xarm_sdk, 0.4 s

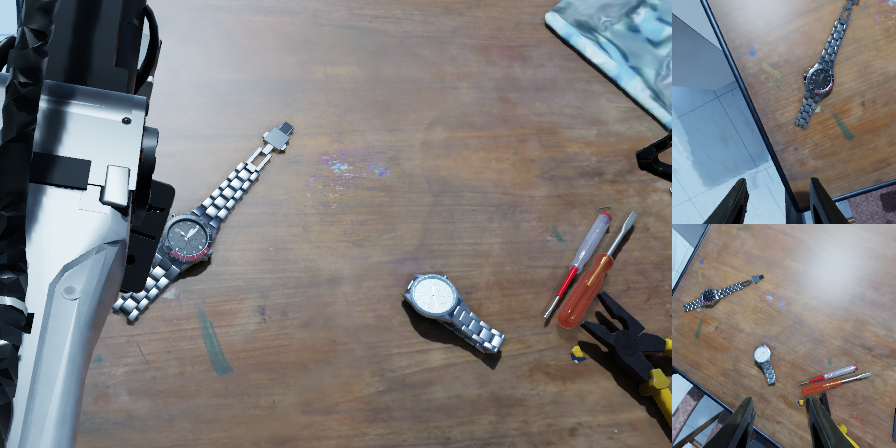R 282 -211 254, 41 34 -85, 49 -87 -11, 41. L 268 177 152, 32 -11 -94, -34 -94 0, 45. Camera 5 201 698, 42 -31 -85, -14 -95 28
right.set_servo_cartesian([282.3, -210.6, 253.7, -172.6, -31.4, 25.4])
right.set_gripper_position(373)
left.set_servo_cartesian([267.9, 176.6, 152.5, -179.9, -19.6, -20.0])
left.set_gripper_position(409)

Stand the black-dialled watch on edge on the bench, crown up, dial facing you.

right.set_servo_cartesian([289.9, -173.0, 238.9, -170.3, -37.1, 40.3])
right.set_gripper_position(367)
left.set_servo_cartesian([273.8, 146.6, 94.1, -179.5, -16.4, -32.4])
left.set_gripper_position(400)
